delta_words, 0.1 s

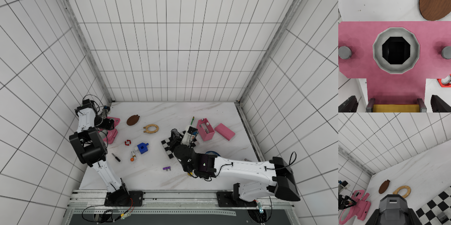R 31 603 363, -27 21 94, 80 59 10, 33. L -419 757 512, 5 97 25, 98 0 -19, 90. Camera 882, 0 76 64, 100 0 0

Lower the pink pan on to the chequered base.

R tipaway 0 close 33 L right 3 down 8 away 4 cw 1 open 1
